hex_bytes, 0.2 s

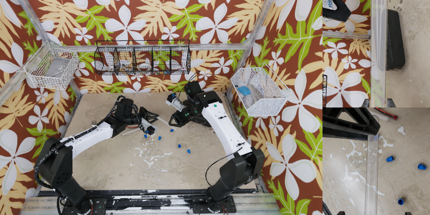R 56 620 438, -53 83 18, 63 24 74, 53. L -33 656 488, 86 37 35, -26 91 -32, 13. Camera 874, -1 76 65, 100 1 0

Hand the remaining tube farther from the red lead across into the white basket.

80080686A7FF8017FF6CA7D984D7FF7C87DF7C8FFF
